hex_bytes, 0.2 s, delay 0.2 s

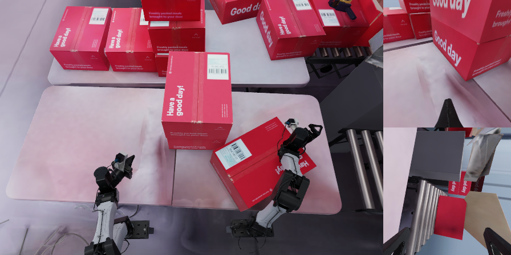R 626 1043 461, 86 21 46, 17 -98 12, 94. L -279 1059 332, 46 29 84, 88 -2 -48, 0. Camera 1248, 1 91 42, 100 -1 0

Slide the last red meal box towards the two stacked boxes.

7EF7F47C17FF7F28010097FB800803800800800FFF
